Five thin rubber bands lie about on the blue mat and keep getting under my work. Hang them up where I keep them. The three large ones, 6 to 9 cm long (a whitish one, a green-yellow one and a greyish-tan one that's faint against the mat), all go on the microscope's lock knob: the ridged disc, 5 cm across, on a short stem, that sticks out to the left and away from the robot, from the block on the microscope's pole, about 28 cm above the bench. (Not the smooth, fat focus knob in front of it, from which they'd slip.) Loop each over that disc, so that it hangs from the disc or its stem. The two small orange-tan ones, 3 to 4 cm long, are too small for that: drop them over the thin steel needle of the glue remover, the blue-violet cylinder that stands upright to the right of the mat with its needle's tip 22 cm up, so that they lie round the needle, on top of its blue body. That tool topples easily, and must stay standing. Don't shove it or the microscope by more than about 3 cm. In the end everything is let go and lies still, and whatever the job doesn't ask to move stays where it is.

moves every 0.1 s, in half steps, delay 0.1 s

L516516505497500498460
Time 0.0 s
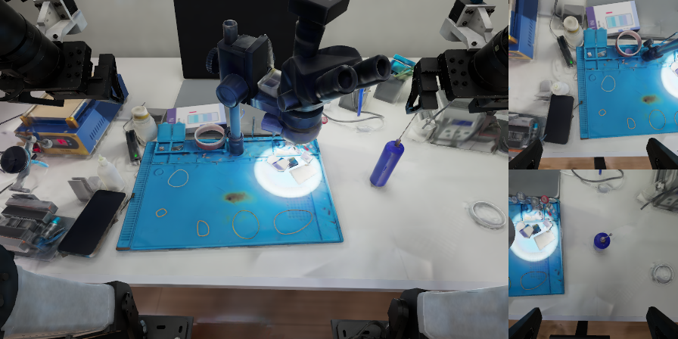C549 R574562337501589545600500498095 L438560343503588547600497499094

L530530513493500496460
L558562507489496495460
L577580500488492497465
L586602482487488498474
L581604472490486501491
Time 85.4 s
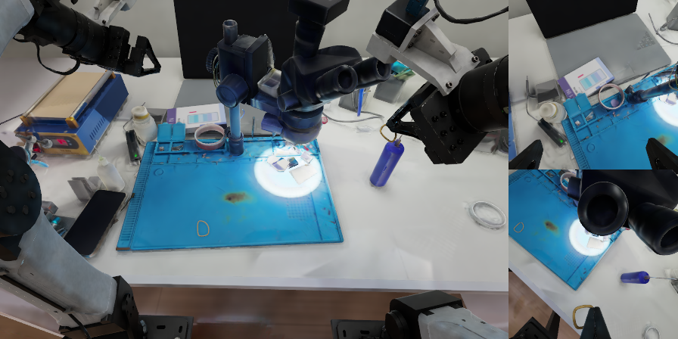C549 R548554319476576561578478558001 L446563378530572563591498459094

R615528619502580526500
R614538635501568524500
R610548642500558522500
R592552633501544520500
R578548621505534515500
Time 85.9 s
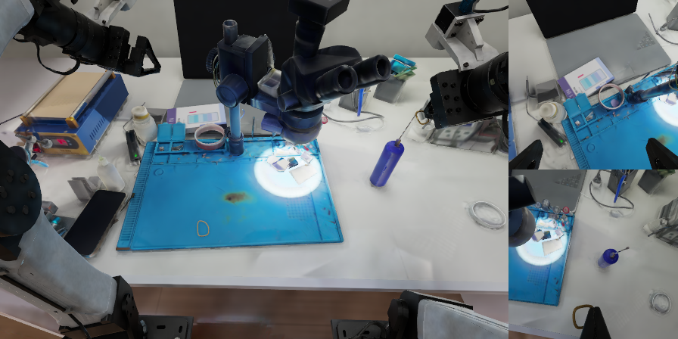C549 R571564339496580560599494514001 L446563378530572563591498459094

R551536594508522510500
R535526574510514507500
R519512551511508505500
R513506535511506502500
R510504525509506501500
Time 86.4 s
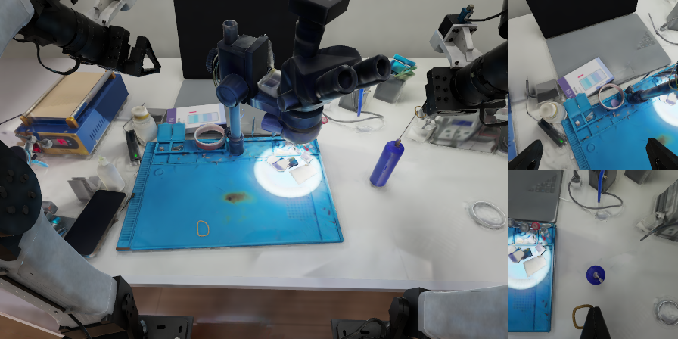C549 R579572351498581558600501503001 L446563378530572563591498459094

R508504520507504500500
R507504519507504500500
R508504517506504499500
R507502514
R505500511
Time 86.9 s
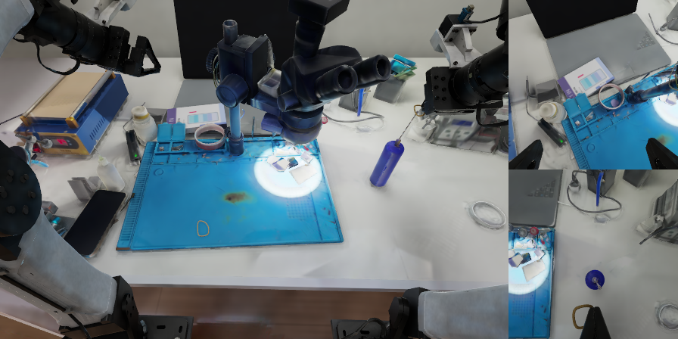C549 R579572353498580560600501502001 L446563378530572563591498459094

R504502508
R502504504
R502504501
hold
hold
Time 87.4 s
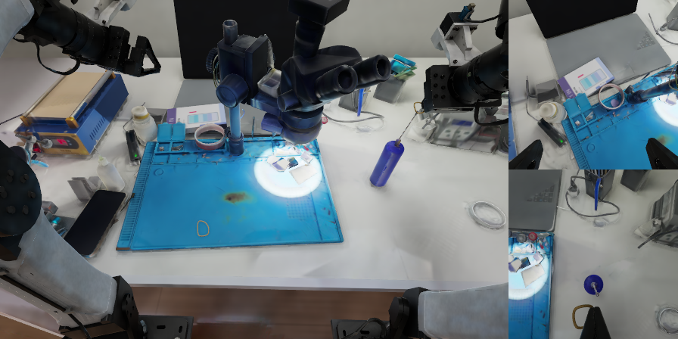C549 R580572355499579561600501501001 L446563378530572563591498459094

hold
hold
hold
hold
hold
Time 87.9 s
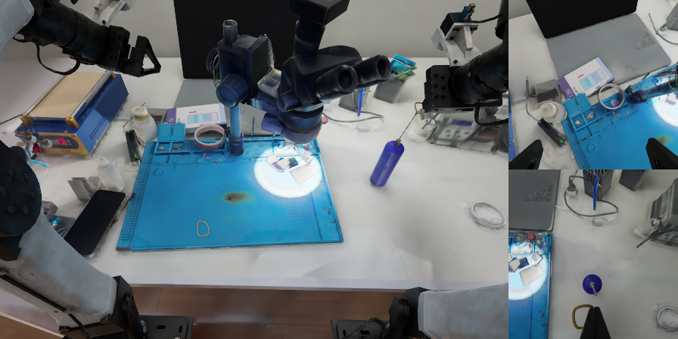C549 R580572354499579561600500501001 L446563378530572563591498459094

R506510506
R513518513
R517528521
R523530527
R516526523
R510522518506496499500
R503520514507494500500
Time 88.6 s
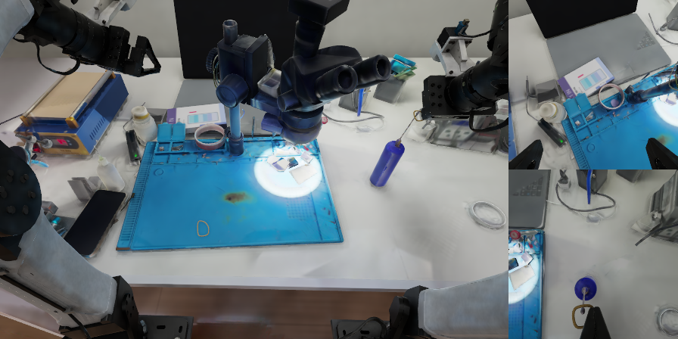C549 R583579357500581559600501499001 L446563378530572563591498459094

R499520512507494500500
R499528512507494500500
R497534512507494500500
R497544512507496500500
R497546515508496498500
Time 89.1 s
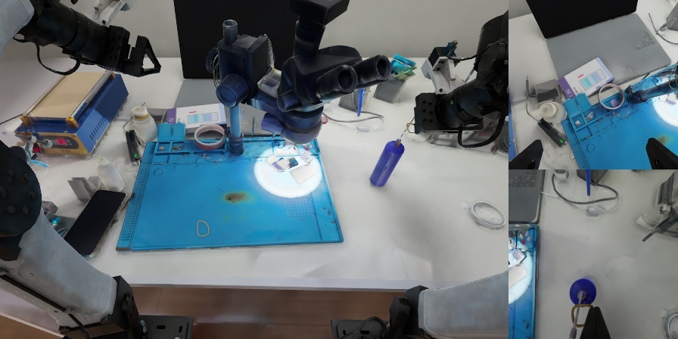C549 R584588357499582558600501499001 L446563378530572563591498459094

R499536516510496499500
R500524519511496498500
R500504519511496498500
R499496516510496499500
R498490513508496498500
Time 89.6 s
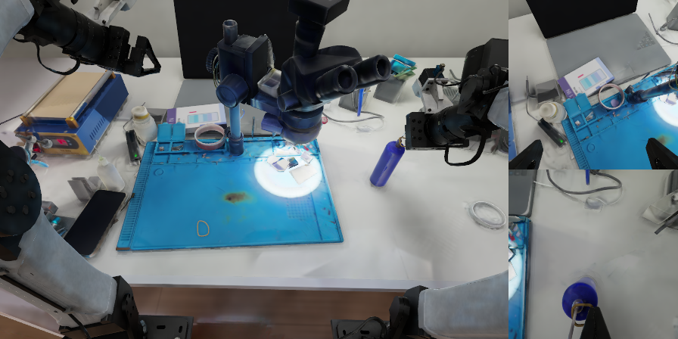C549 R584597358500581559600501499001 L446563378530572563591498459094

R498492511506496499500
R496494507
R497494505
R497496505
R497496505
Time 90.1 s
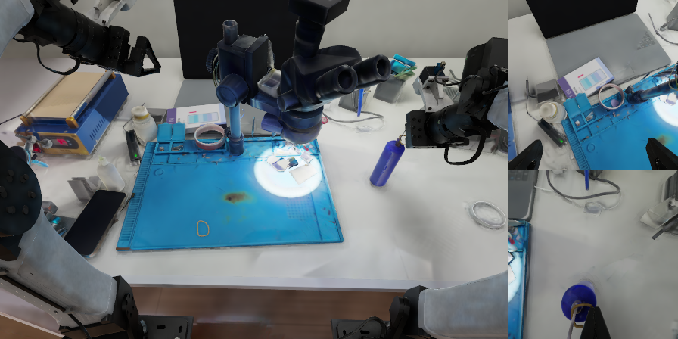C549 R584596359500580560600500499001 L446563378530572563591498459094

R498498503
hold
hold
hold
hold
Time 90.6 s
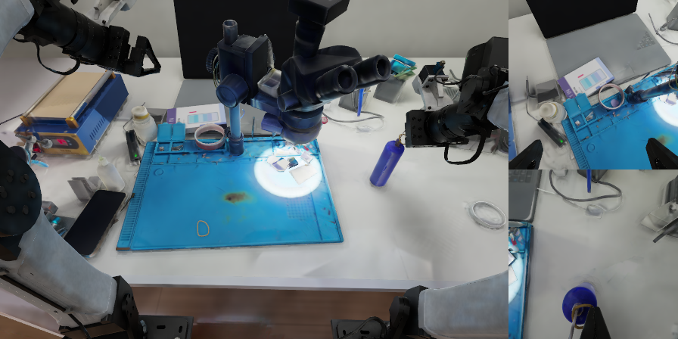C549 R584596359499579561600500501001 L446563378530572563591498459094

hold
R504500501500500500509
R507500500500500500509
R507500500500500500507
R504498501
R504482486
R503466473
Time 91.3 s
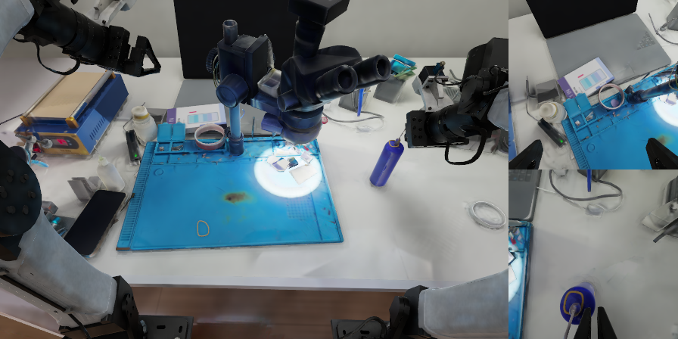C549 R584596359499579561600500501008 L446563378530572563591498459094

R471470442497498501509
R439474419494494501509
R405506397488490499505
R385548383480490501500
R386584379470492502500
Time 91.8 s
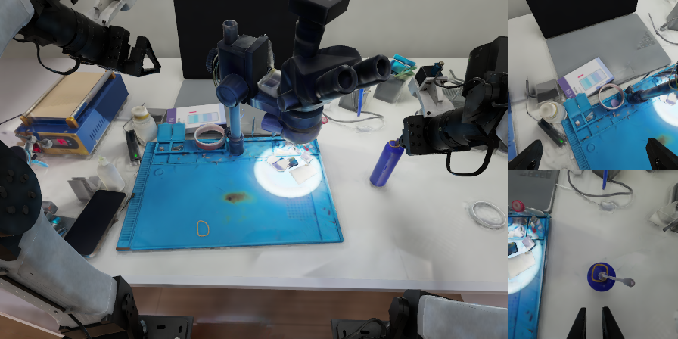C549 R574593348496579561600500508016 L446563378530572563591498459094

R397594384468494501500
R404592391468496498500
R407590393467496495500
R400572405465496491500
R393556415462498489500
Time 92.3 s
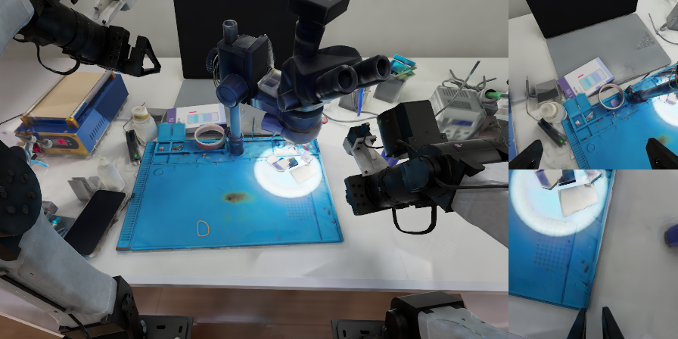C549 R547610327485589544597503526016 L446563378530572563591498459094

R381524445464506486500
R374498469466514482500
R367472501477522485500
R364466513483526486500
R369472514484528487500
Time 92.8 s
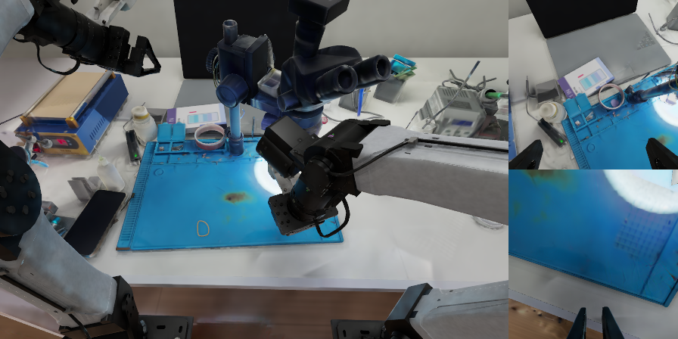C549 R516614319489597520594504535016 L446563378530572563591498459094

R370484512484528485500
R372502509484528485500
R373512507486528486500
R391528505487528487500
R408538504487528487500
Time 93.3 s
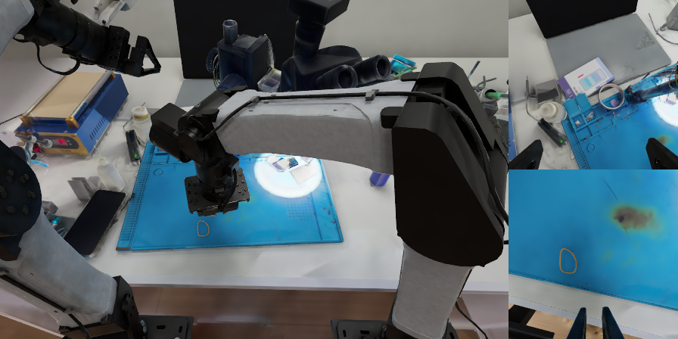C549 R481613325492599513597504525016 L446563378530572563591498459094

R452544500490522486500
R482544495492518487500
R509526489494512487500
R513510492497508491500
R512500493498506492500
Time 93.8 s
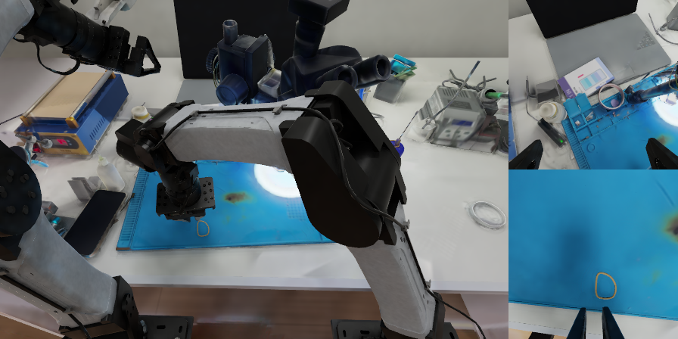C549 R470622326496600509599503515016 L446563378530572563591498459094

R512498493498504492500
R512498493498504492500
R512498493498504492500
R512500493498502492500
R511504495500502493500
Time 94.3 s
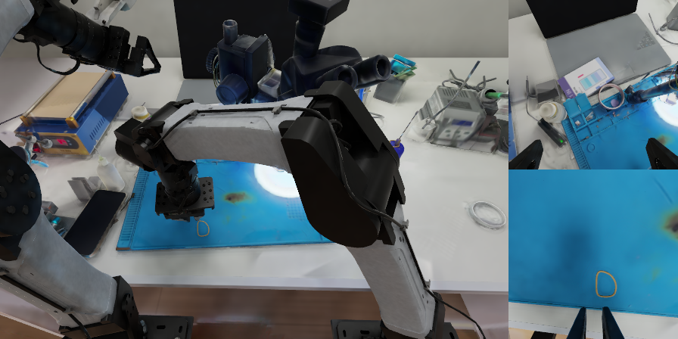C549 R470621325497600508599502513016 L446563378530572563591498459094

R508502498
R506502502
R505500503
R502500504
hold
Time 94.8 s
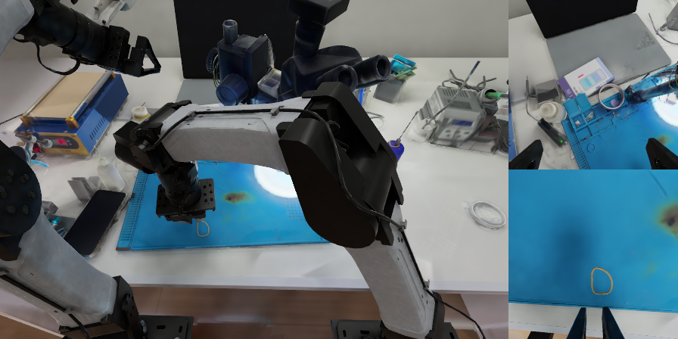C549 R471621325499600508599500512016 L446563378530572563591498459094

hold
hold
R499514504
R497528508
R497542512
R497552515499498497500
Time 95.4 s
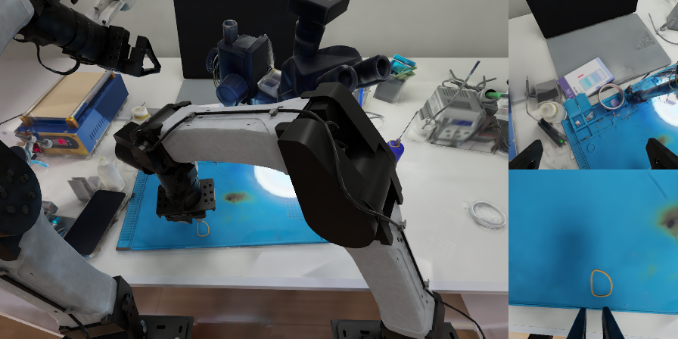C549 R471623325500600508599499512016 L446563378530572563591498459094

R498548513
R496540509
R497530508
R497524508
R499524509
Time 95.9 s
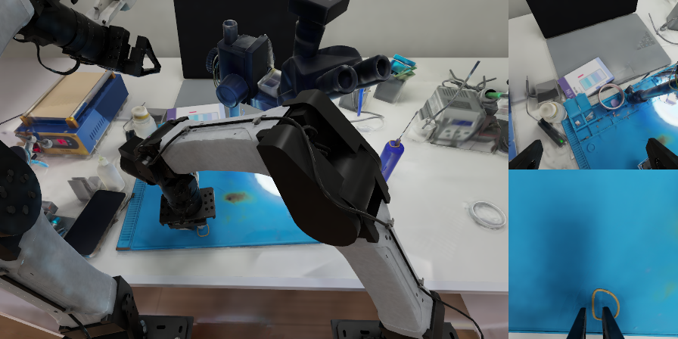C549 R470630326501600508599498513016 L446563378530572563591498459094

R500524507
R501524506
R501522506
R505524503
R506526502
R509528501500498500495
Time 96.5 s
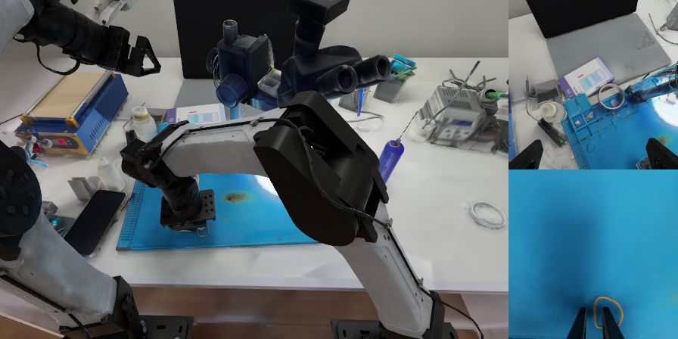C549 R470631326501600508599498513016 L446563378530572563591498459094

R510528499500498500495
R510528499498498499495
R512528501498498496495
R513530499498498496495
R514530500
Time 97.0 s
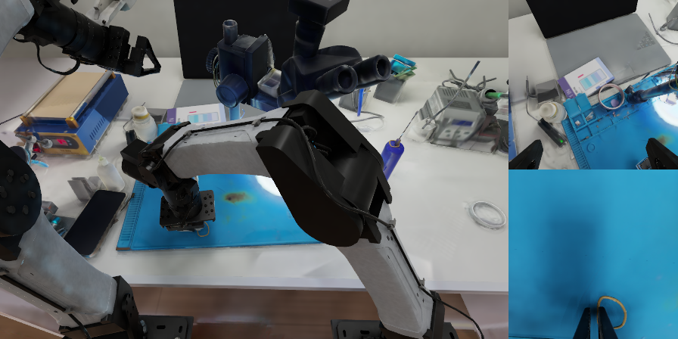C549 R469631326498600509599501513007 L446563378530572563591498459094

R516528501497498493495
R517530499497498493495
R517530499497500493500
R516528501497500493500
R519528500497500493500
R516510501497500493509
R512492503497498493500
R512470503497498493500
R509448504
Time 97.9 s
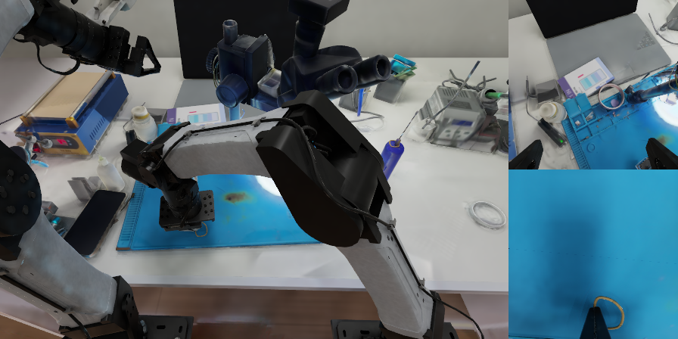C549 R469631326498600509599501513001 L446563378530572563591498459094

R508440503
R506442499
R507458497
R507466497
R499466502
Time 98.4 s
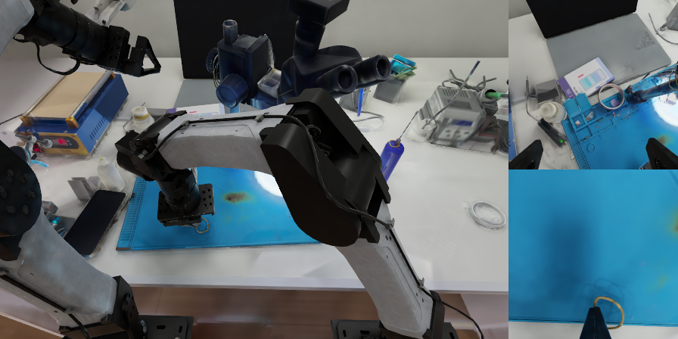C549 R470627325502600507599497514001 L446563378530572563591498459094

R495468504503500507500
R494468506503500507500
R494468506503500507500
R494468506503500507500
R495472504503500507500
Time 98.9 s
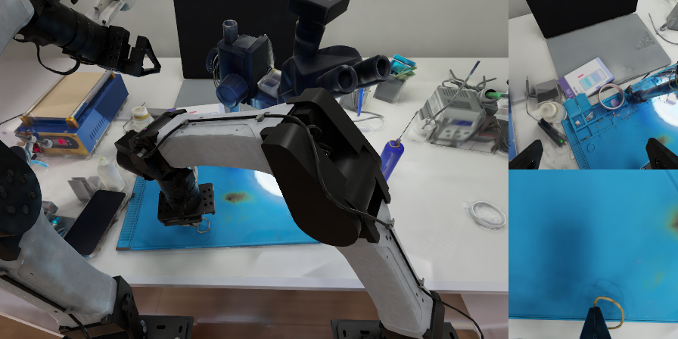C549 R471626325503600507599496514001 L446563378530572563591498459094

R496480502
R499488502
hold
hold
hold
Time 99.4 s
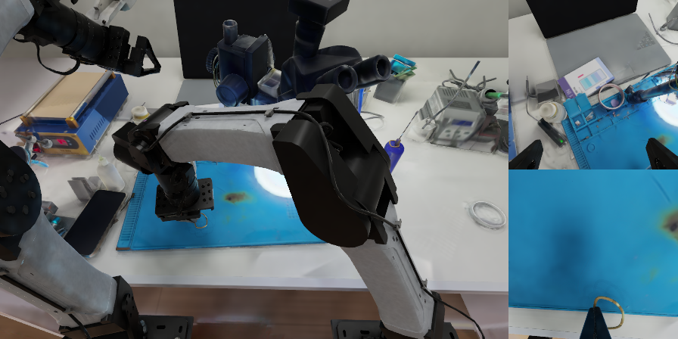C549 R470622326500600508599499514001 L446563378530572563591498459094

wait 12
R507484493500498500500
R516466487500496500500
R543436471503492499500
R569414457504488501500
R606406445506486499500
R625410446507484497500
R642432448506484494500
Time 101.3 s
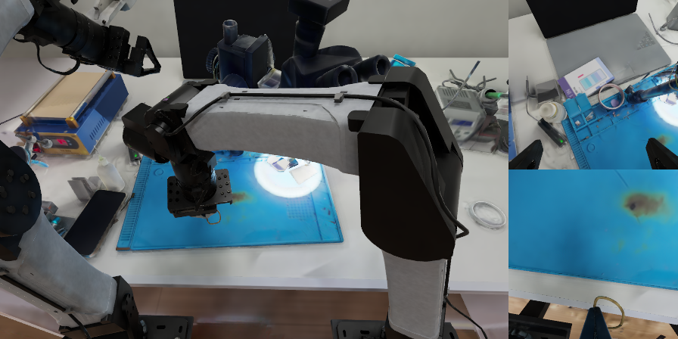C549 R481608319496599510598502518001 L446563378530572563591498459094

R651448453507484493500
R662472461508488491500
R663484467511490491500
R664500469511492491500
R662510473513494492500
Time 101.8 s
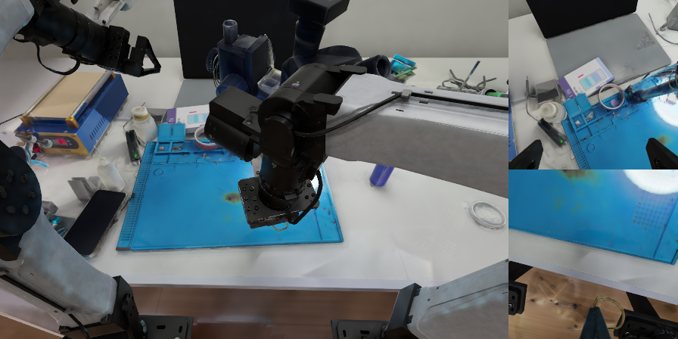C549 R512597309494599515597503524001 L446563378530572563591498459094

R662522483514502493500
R662526490515506491500
R652504524521516494500
R638482553525520495500
R610450587527516499500
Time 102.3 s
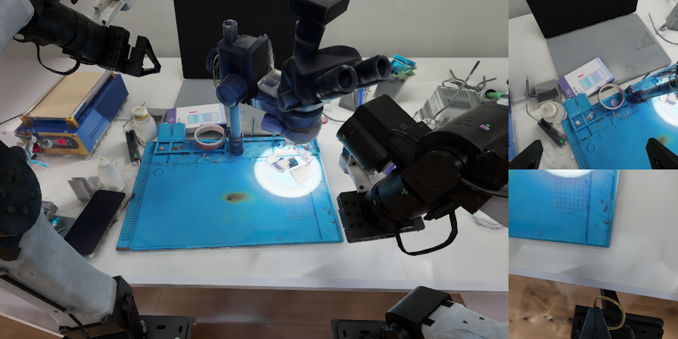C549 R546598308496596528600501510001 L446563378530572563591498459094

R584434606527506499500
R564412628532496502500
R559408642537492503500
R563412645538490501500
R566414644539490499500
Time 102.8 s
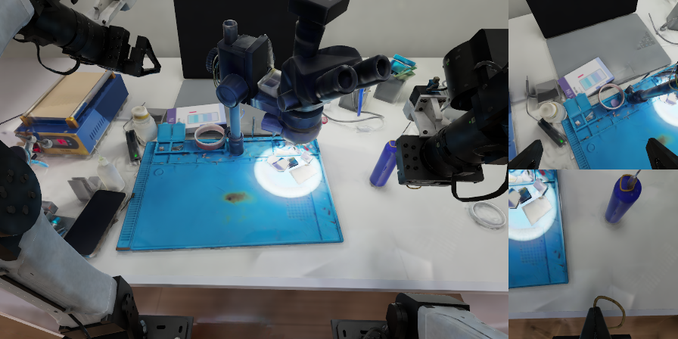C549 R567585326502591542600500494001 L446563378530572563591498459094

R558424637537488498500
R552430628537486498500
R535446602530486498500
R524462583526486498500
R510476557520488499500
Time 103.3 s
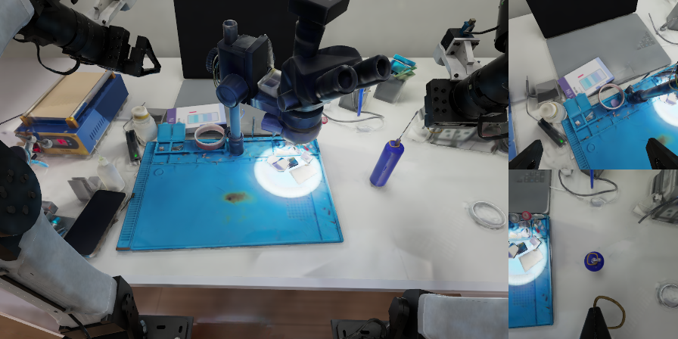C549 R579575347502583555600501496001 L446563378530572563591498459094

R504482541514492500500
R501484532512494501500
R501488527509496501500
R500488526509496501500
R502488526509498501500
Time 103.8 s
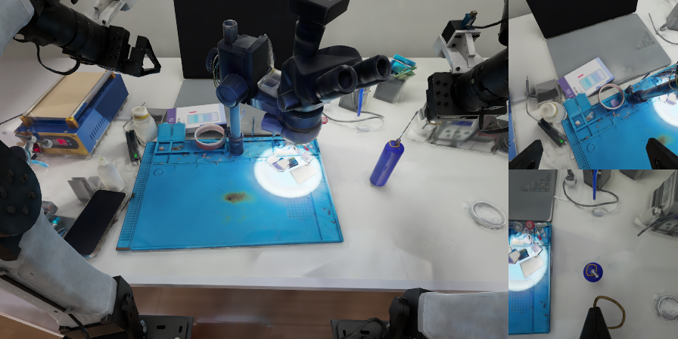C549 R580573350500581558600501500001 L446563378530572563591498459094

R502490523507498500500
R500492514
R500496507
hold
hold
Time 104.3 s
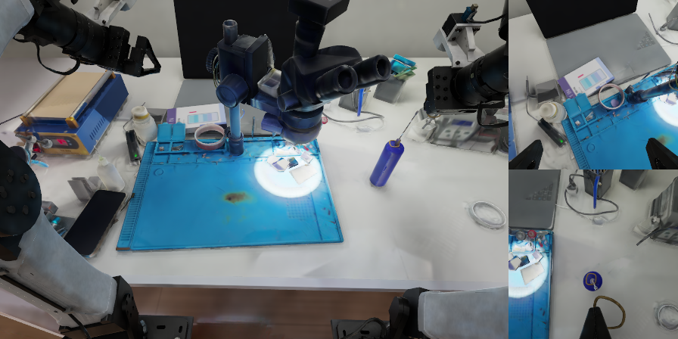C549 R580572353499579561600501501001 L446563378530572563591498459094

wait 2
R493510507
R489518517
R483528525
R481538528
R487546520
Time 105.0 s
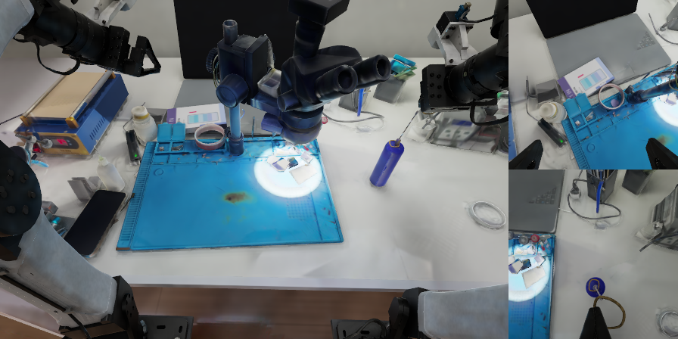C549 R578573356498578562600501503001 L446563378530572563591498459094

R497546512497506501500
R502544504498506499500
R503544502498506499500
R502550501
R499554502
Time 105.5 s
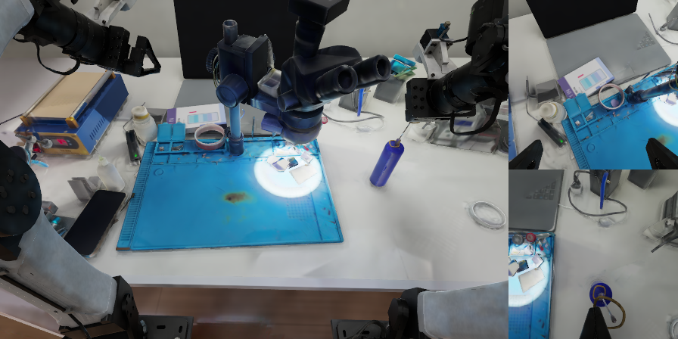C549 R577581358498579561600501502001 L446563378530572563591498459094

R499564502
R498566503
R498554506502504497500
R500542507505504496500
R502522508505504496500
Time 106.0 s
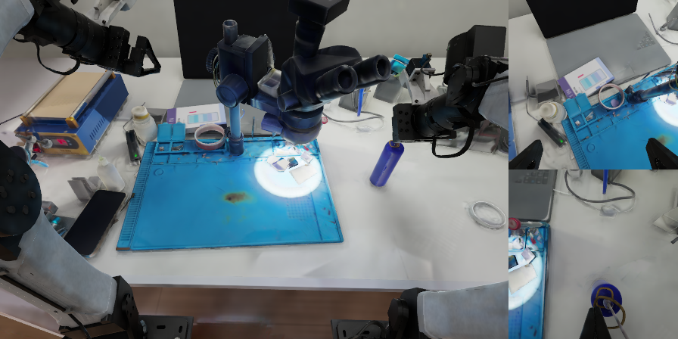C549 R576593359497580560600502502001 L446563378530572563591498459094

R503516502502506497500
R503510499
R502510497
R502512494
R500514493
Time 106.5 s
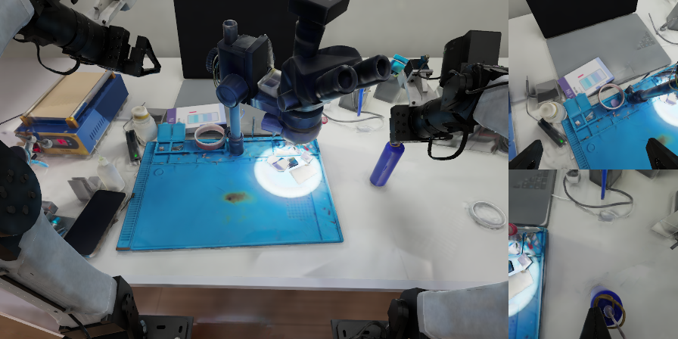C549 R576593360499578562600500501001 L446563378530572563591498459094

R500512493
R500508493
hold
hold
hold
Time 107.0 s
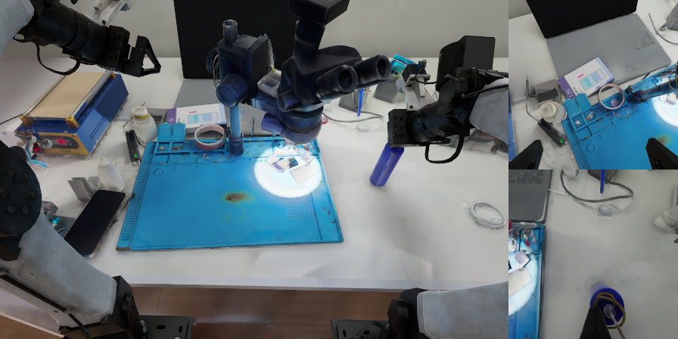C549 R576596359500579561600500500001 L446563378530572563591498459094

hold
hold
hold
hold
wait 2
R497500501500498500514
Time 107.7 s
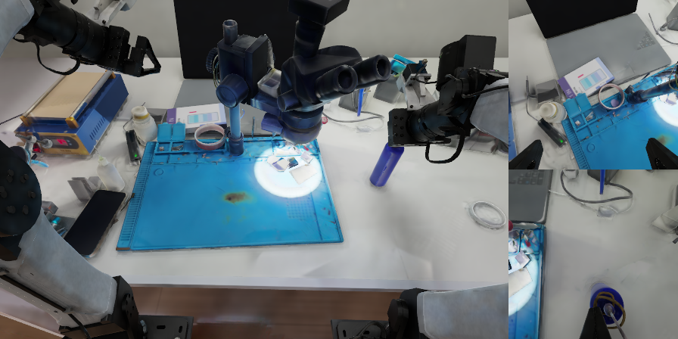C549 R576595359500579561600500500001 L446563378530572563591498459094

R493500500500498500508
R493500500
R496500499
R498486489
R498472477
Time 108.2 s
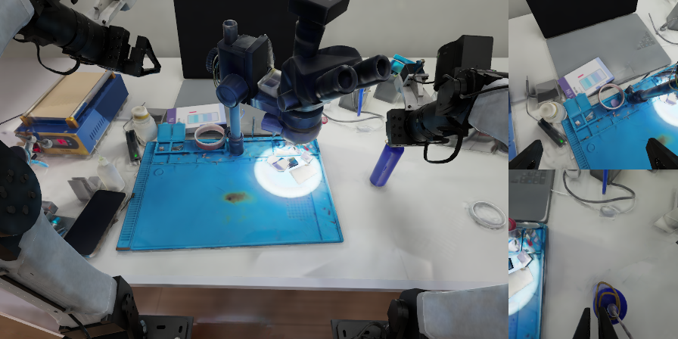C549 R575595359499579561600500501009 L446563378530572563591498459094

R500446460
R502426446496502502500
R507412442496502502540
R510412442496500502540
R508440445492498502540
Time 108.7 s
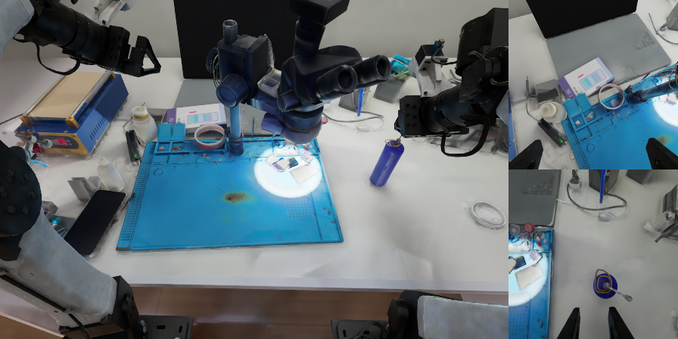C549 R575582353501576564600499499037 L446563378530572563591498459094

R500464452489496502540
R496488466488494504537
R495498478491496503518
R496498488495496504500
R496496492
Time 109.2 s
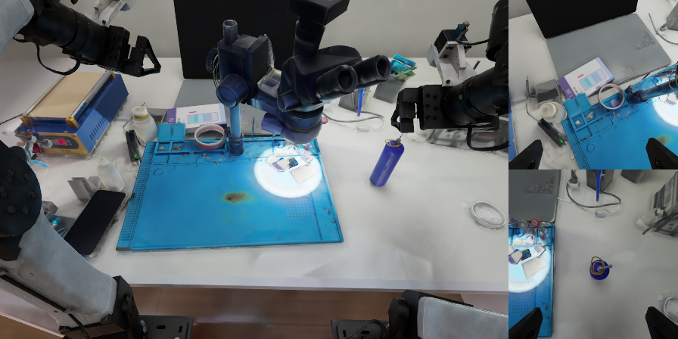C549 R576575347501578562600499499093 L446563378530572563591498459094

R496494495
R498494496
R499492497
R500492500
hold
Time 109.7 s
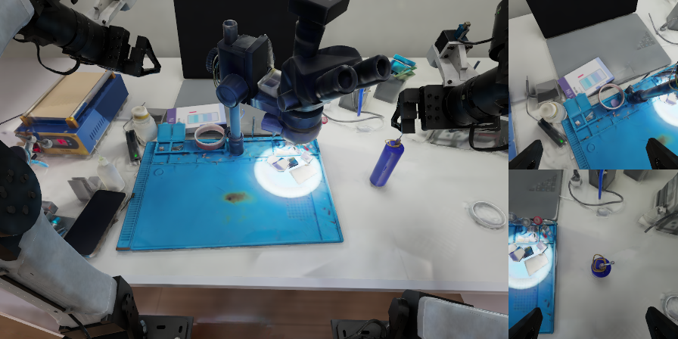C549 R576575346500579562600500500093 L446563378530572563591498459094

hold
hold
hold
hold
hold
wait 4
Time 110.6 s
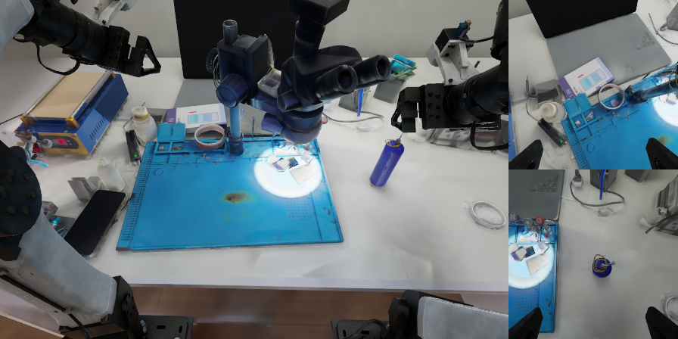C549 R575575346499579562600501501093 L446563378530572563591498459094

hold
hold
hold
hold
hold
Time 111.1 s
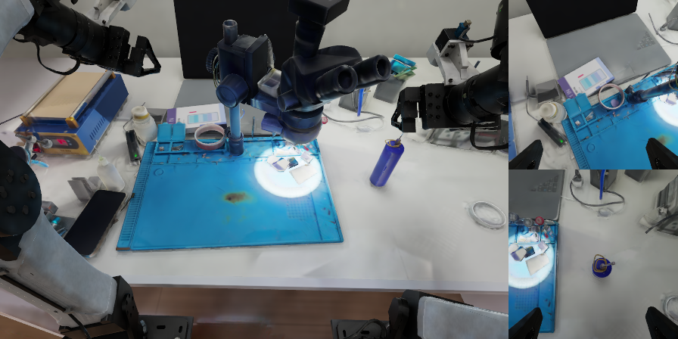C549 R575575346499579562600501501093 L446563378530572563591498459094

hold
hold
hold
hold
hold
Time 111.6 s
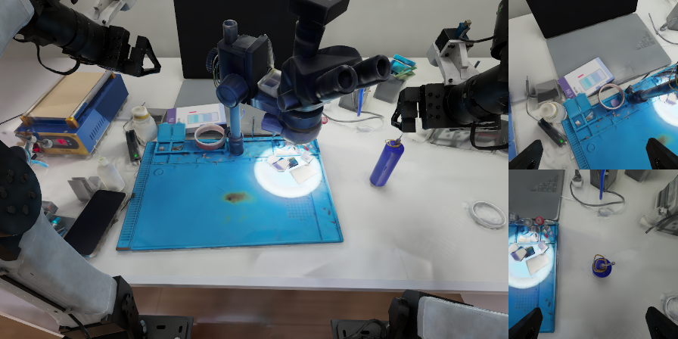C549 R575575346499579562600501501093 L446563378530572563591498459094

done
